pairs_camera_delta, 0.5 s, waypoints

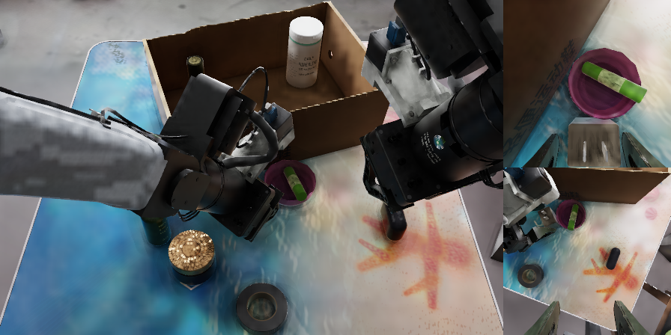R 140 7 476, -15 27 95, 93 -30 23, 53. L 3 40 646, 40 17 90, 74 53 -42, 60. Camera 554, 0 -63 -78

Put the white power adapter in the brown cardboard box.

R: grip=+29 | L: position x=+4 y=-14 z=-7 rotation rx=+2.0 ry=+0.8 rz=-0.6 grip=-38
